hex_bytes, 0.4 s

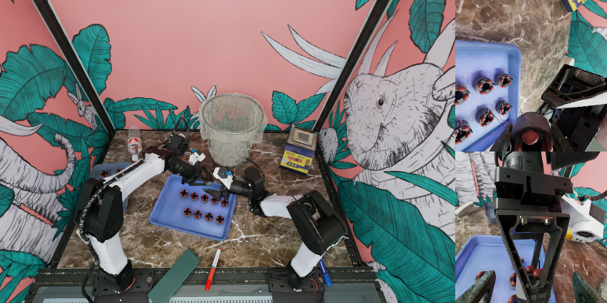R -41 732 446, -93 15 33, 31 -13 94, 80. L -50 737 446, 78 63 -6, 63 -78 -5, 35. Camera 900, 3 77 63, 100 -4 0

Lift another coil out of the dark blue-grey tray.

8008008008008008001CC8057FF7FF7ED800800C26
